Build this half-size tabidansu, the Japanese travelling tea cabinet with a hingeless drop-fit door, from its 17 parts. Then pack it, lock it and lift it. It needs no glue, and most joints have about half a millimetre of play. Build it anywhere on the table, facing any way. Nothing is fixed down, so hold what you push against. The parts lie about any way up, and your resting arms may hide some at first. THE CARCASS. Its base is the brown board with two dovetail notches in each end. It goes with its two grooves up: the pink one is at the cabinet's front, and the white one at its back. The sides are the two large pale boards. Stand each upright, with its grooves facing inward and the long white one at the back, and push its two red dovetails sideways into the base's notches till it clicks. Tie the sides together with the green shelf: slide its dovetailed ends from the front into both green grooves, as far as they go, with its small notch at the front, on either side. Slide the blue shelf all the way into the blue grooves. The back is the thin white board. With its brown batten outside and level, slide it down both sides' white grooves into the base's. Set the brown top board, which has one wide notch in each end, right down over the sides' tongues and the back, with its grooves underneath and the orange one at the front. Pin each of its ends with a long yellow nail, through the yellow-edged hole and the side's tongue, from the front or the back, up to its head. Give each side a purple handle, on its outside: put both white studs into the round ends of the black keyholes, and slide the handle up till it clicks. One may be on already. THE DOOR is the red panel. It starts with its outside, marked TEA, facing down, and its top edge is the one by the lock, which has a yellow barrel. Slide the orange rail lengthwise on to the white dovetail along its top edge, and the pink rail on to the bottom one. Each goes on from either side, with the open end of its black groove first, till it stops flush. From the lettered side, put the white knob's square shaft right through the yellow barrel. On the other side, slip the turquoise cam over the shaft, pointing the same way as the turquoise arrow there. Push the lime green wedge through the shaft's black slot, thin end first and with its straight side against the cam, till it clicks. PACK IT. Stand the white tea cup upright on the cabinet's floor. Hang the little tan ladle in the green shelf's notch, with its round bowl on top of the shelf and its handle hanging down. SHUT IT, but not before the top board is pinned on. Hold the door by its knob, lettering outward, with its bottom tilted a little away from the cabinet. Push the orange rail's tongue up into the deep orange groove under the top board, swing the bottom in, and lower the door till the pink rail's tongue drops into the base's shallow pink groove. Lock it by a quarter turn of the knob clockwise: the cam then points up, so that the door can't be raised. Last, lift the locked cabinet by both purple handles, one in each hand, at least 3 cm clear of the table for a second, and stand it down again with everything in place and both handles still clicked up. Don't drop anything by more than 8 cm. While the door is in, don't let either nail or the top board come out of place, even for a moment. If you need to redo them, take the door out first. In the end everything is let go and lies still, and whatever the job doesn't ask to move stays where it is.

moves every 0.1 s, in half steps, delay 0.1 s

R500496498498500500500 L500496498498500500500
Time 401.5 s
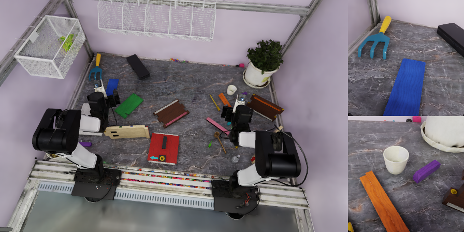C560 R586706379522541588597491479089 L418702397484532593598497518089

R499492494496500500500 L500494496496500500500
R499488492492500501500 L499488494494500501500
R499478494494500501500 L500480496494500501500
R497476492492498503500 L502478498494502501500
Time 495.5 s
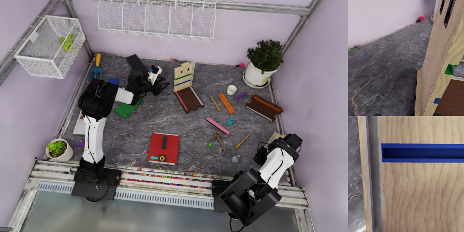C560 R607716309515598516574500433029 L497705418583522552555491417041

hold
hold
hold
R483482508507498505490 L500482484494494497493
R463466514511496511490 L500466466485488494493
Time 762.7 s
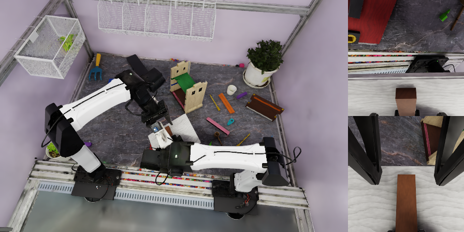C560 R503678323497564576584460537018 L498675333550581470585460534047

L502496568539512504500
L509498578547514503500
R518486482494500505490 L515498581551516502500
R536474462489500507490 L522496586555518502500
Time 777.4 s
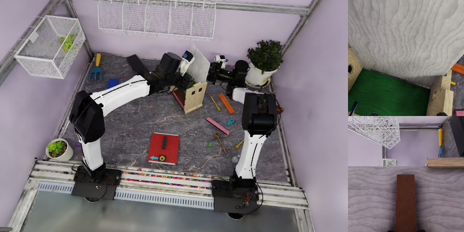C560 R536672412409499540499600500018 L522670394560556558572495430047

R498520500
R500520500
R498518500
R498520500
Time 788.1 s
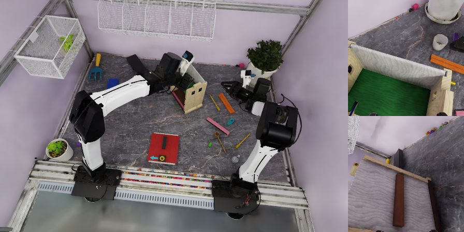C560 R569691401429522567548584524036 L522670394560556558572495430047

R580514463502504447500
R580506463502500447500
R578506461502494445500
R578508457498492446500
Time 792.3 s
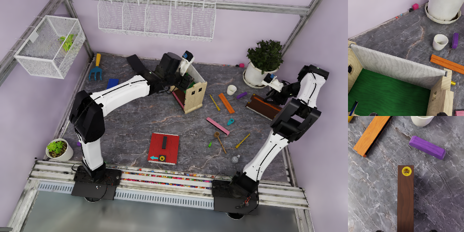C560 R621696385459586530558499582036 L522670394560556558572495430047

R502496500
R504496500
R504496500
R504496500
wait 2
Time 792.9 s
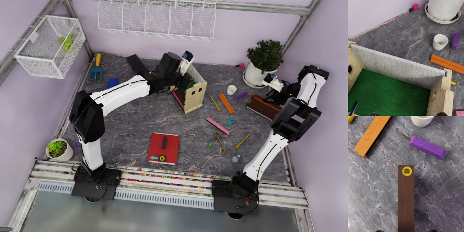C560 R621696384459586530558500581036 L522670394560556558572495430047

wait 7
R495512507
R489524511
R483536514
R486532518
R484522522506500495500
R486508522507500493500
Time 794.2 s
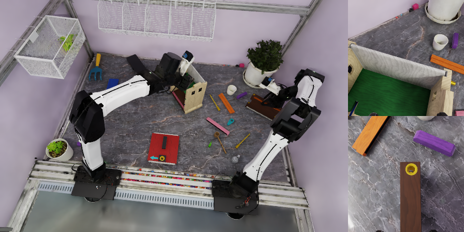C560 R620702384457586528559503581036 L522670394560556558572495430047

R488504519506500495500
R490498517507500493500
R490498517507500493500
R488502515506498495500
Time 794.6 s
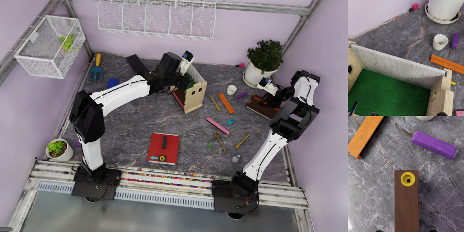C560 R619705385458586528559503580036 L522670394560556558572495430047

R488502517506498495500
R490498515506498495500
R491498513506498495500
R491496509
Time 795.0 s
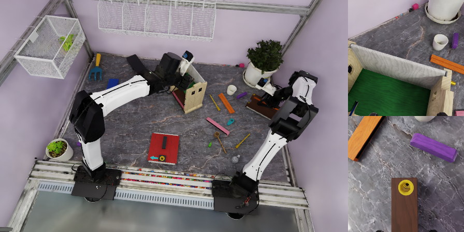C560 R618706387458586529559502581036 L522670394560556558572495430047

R491496509
R491494507
R491492507
R493490507
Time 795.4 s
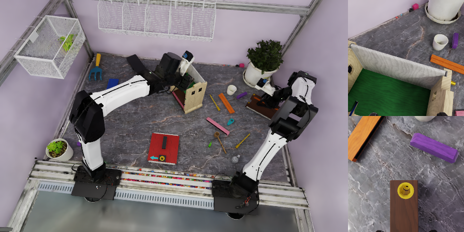C560 R618707387458586529559502581036 L522670394560556558572495430047

R499488506
R502492504
hold
hold
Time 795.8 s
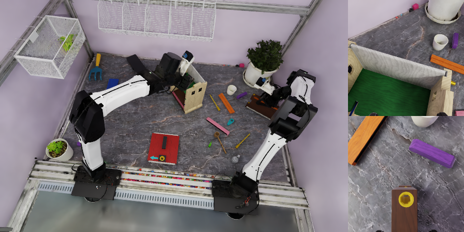C560 R617706388459586530558499581036 L522670394560556558572495430047

R502500498498502500464
R502500498498502500464
R502502498500500500485
R502502498500500500485
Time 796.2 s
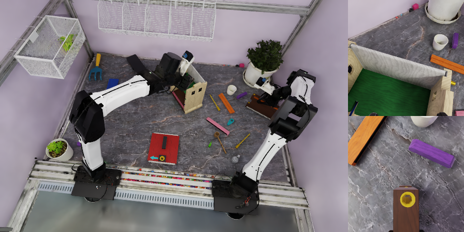C560 R617705388459586530559499581016 L522670394560556558572495430047

R502502498500500500485
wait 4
R488472501501502506490 L486482485504500500500
R474442503503504510490 L471462473506500497500
R448404524514508519490 L456426453517498494500
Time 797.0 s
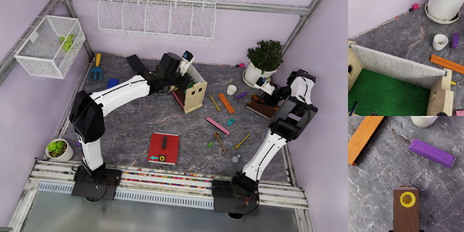C560 R617705388459586530559500581016 L522670394560556558572495430047

R425372545527512525490 L449388441529498489500
R404352555533512528490 L456366429540500483500
R423386545527508525490 L476400450535500486500
R424394543525510525490 L490408443536502484500
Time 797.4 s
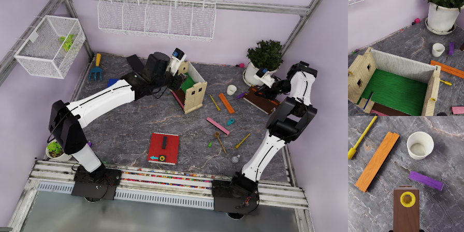C560 R608690392455580540563497578016 L513654385562545564572499431047

R428398540521510526490 L510426447538502482500
R417384546525512527490 L525428435544502479500
R412380542527508525490 L547428448545504475500
R418382539527508525490 L555436470545502473500
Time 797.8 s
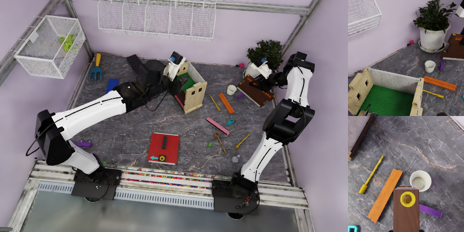C560 R597677396450572548567497574016 L516645375567529568570505429047

R431394534525508523490 L559450485541498473500
R455430527516506518490 L544470495530498481500
R459444525514504515490 L557494502526500485500
R456446523513502513490 L567506507524502485500
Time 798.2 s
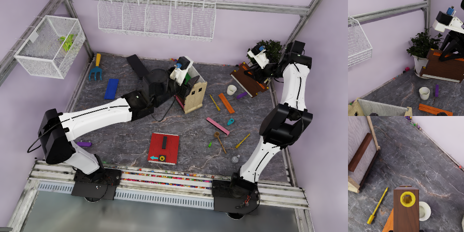C560 R588664400447564556570496571016 L524638372571508570570510429047

R450438522515502510490 L585514505526504485500
R451440516515500508490 L591526504523506489500
R459448513513500507490 L587522506523506489500
R467460512511500505490 L582506509523506485500
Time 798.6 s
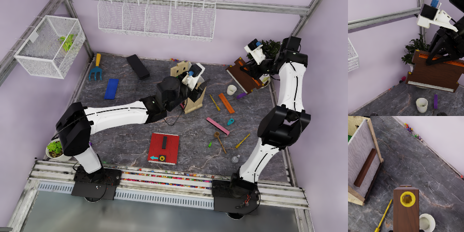C560 R581659401446561558571496570016 L536645374572501569568514428047

R477474513509500505490 L559486505518504484500
R483480512508498503490 L561492505517506486500
R491480511508498501490 L567500507517506488500
R493478511510498501490 L580516513517506490500
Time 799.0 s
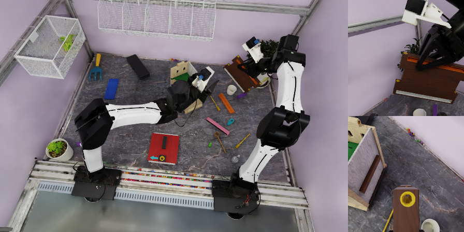C560 R579657401445560559572498570016 L546648377573493568568516428047

R493478511510498501490 L565524505511506495500
R493478511510498501490 L563530505510506497500
R493480511508498501490 L567524507511506495500
R493482507508498501490 L578522511513508492500
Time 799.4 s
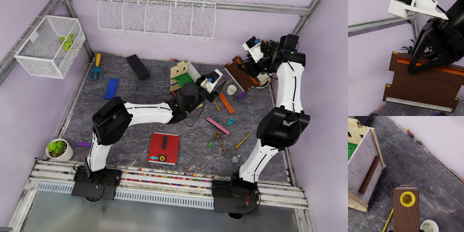C560 R579657402445559559572497569016 L555653381573489567568518429047

R494484505506498501490 L578542511510508497500
R498488504 L569550508506508499500
R498492500 L559542503504506500500
R500494500 L548530501504506500500
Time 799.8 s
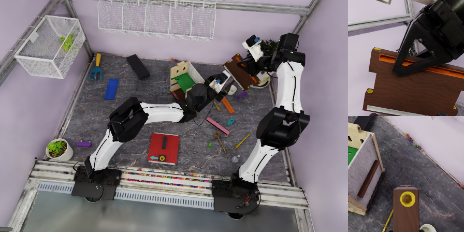C560 R578655403445557560571495570016 L565660386573486566568519429047

L540522496504506500500
L536520496502506500500
L534524494502506500500
L532528494
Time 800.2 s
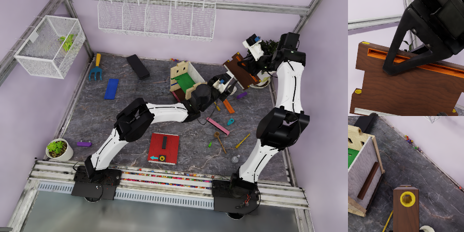C560 R578654403444557561571495570016 L569661388573484566568518429047

R500504498 L532532494500506502500
R500504498 L530530495
R500504498 L530530495
R500504498 L527528493
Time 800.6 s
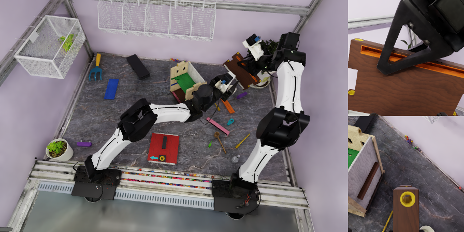C560 R578654403444557561571495570016 L572663389573483566568518429047

R500504498 L523528491
R500504500 L519528490498506504500
R500504500 L519526488498506504500
L517526488498504504500
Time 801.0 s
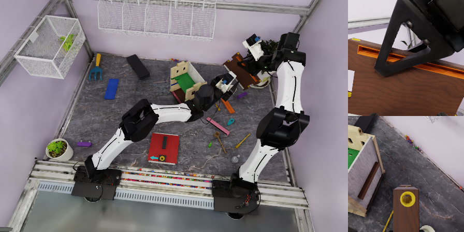C560 R578654403444557561571495570016 L573663390573482566568518429047

L517524488500504504500
L517524488498504504500
L513516490
L506504495
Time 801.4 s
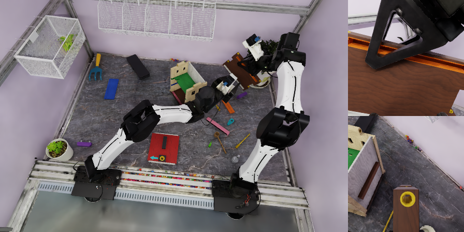C560 R578654403444557561571495570016 L574666389574484565567518428047

L500496500
L498496502
L498496502
L498496502
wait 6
L498496502
hold
hold
hold
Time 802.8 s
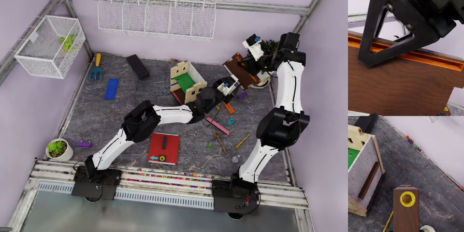C560 R578654403444557561571495570016 L575667388575484564566519427047

L477488489498500502500
L457480477495498507500
L432470465489498509500
L417444461489496507500
L424434464490496503500
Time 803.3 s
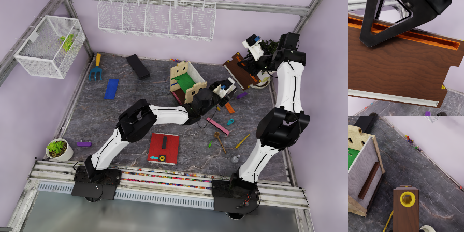C560 R578654403444557561571495570016 L569669385576493565565520426047

L424438464488498503500
L424460464485498510500
L424482464481498514500
R506500485503504494490 L420478465481498514500
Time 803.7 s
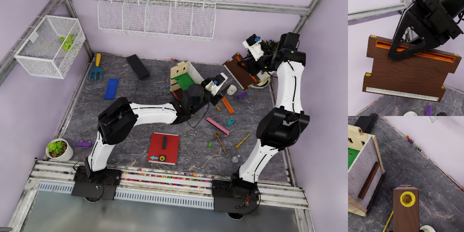C560 R578654403444557561571495570016 L558659379576497565564519426047

R513496470505508489490 L418476465479498514500
R518488460508512485490 L416478465480500516500
R519464458520516478490 L416480465480500516500
R524452459525520473490 L414488465478500519500
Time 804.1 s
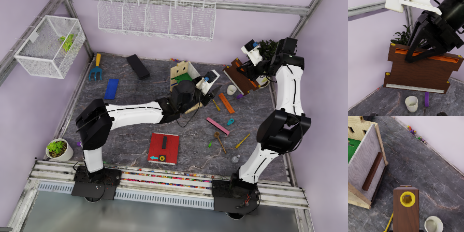C560 R578658398447560560573496568016 L547652373576507565563517424047

R524456461525524471490 L412496468476500521500
R516460462524524467490 L408500472474500523500
R505466457522524467490 L406502472473500525500
R497468454522524465490 L406506470471500525500
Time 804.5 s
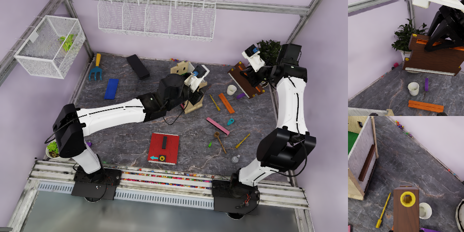C560 R578654389461561568577481561016 L534645368575517564562515423047

R505468471519520474490 L433514477476500521500
R505468475521522473490 L433504481476500521500
R504474477521524471490 L426494486474500521500
R494480464519524470490 L410484486472500521500
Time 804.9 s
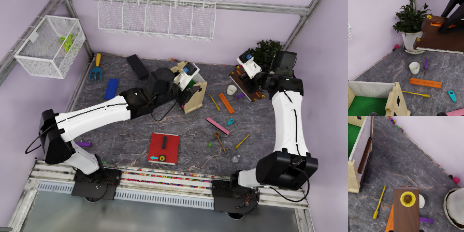C560 R575653381473562574577468555016 L524645366572532561561514422047

R485470457524528463490 L401478493471500525500
R485462457530534458490 L401486497467500530500
R478464462534536458490 L417510515464500534500
R480466468534540458490 L435538527458502539500
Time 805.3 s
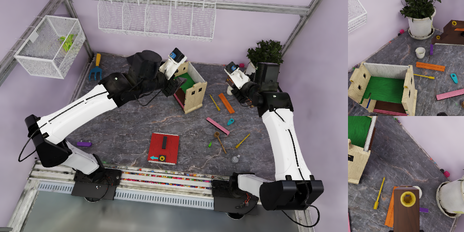C560 R566653371487561579572452549016 L510636368567544559562511422047

R484468484534542460490 L465574544456502539500
R487468491534544462490 L486592554456502539500
R504466502533542472490 L492584537465502530500
R503464506533540474490 L504566538476500521500
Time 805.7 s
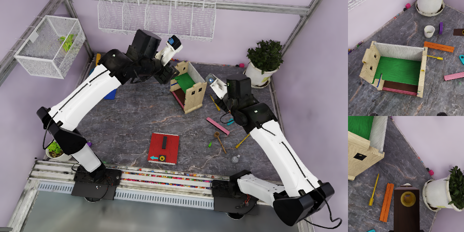C560 R555654365504554584563433540016 L505640378558563552563507422047

R497464508533540474490 L509554543483496514500
R487468510529534475490 L516538551489496509500
R469480514527530471490 L520538552493494507500
R462484518528532465490 L523540546494496505500
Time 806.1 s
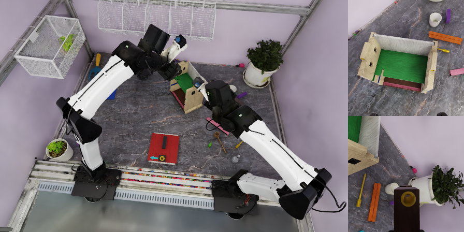C560 R549652364518544588555421528016 L508647385552571548563505423047

R472482515525528471490 L518530532
R468482520525526471490 L508518521
R468474524527524469490 L499508512
R457474529527524469490 L497502508
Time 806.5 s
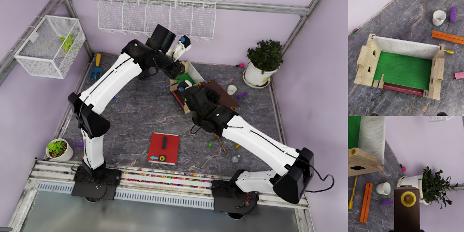C560 R540656366529536589541412522016 L511651389551573546564505423047

R453474533527522471490 L497504508
R479464525524520481490 L495506509
R500456514521518492490 L495508507
R513452505520516498490 L497508506
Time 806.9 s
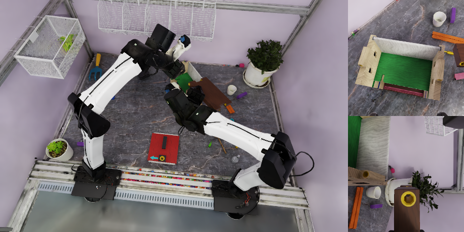C560 R531659370536527589528405517016 L510651390551572547564505423047

R512456503518514500490 L498508504
R512466503514512500490 L500508502
R510470501512512501490 L500508502
R510474501510510501490 L502508502
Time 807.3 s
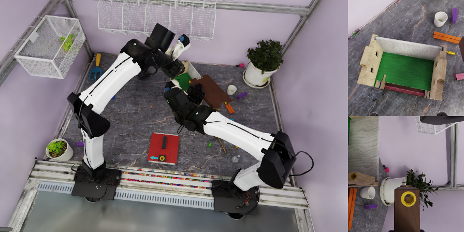C560 R532656371538523590528405512016 L510651390551572547564505424047

R506480501508508501490 L502508502
R504492502504504500490 L502506502
L502504502
hold
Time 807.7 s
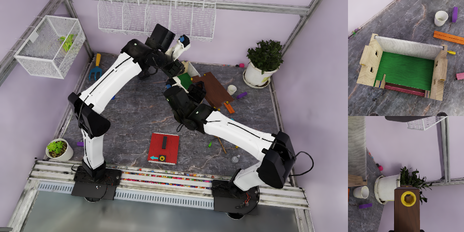C560 R533653371542519589528404507016 L510651390550573547564505424047

R498504502
R498504500
hold
L496500502498502502500
L494498505
L491494511
L487484513
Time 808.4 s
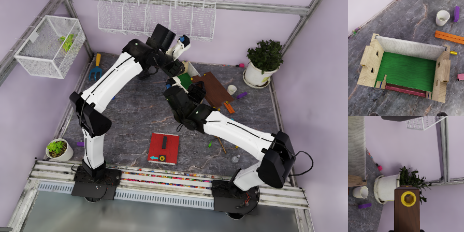C560 R533653371542519589528404507016 L510653392550573547565505424047

L491472511504498498500
L499468506505496493500
L504486481502500498500
L508496463500502500500
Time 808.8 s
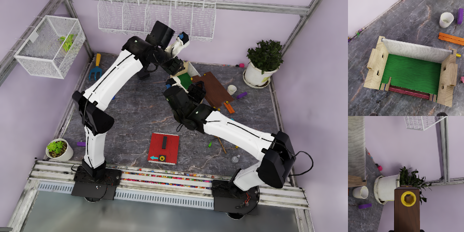C560 R533653371542519589529404507016 L509652395550573547565505425047

R513502490498500502490 L504496467
R526502481497498506490 L501480472
R544504465496504504490 L498454482509500493500
R561502449500508504490 L494450487509498491500
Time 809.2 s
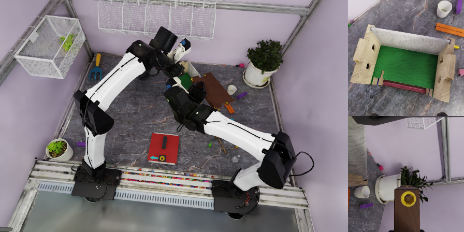C560 R534653370542520589530405507016 L510658392548576543564503423047

R554506429502510502490 L494452487509498493500
R545514414504508498490 L494456487509498493500
R535516414505506493490 L497462488508498495500
R505516435507504487490 L499476492506500495500
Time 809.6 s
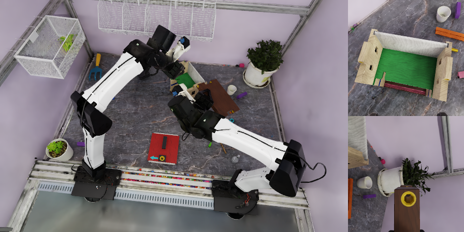C560 R538654360542520589533406506016 L510654391549574546565504424047

R477512456510502483490 L502492498
R460506500510504481490
R456502535508508481490 L500506502
R461490561506510483490 L500506500
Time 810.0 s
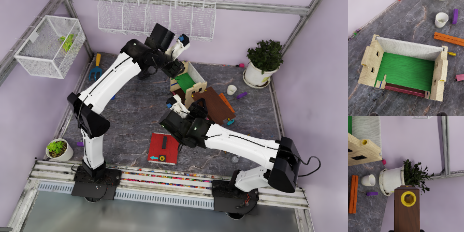C560 R532659355540516590527404505016 L510651391551572548565504424047

R475478549507510489490 L500506500
R476480555507510489490 L500506500
R473484561504510485490
R471490568504510485490
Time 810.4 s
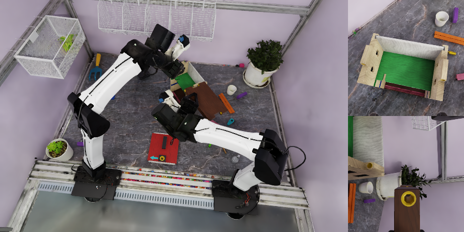C560 R526660363543513589523403504016 L510652391550572547565504424047

R466494572504508483490
R462490573504506483490
R460486575505506487490
R458484577505504487490
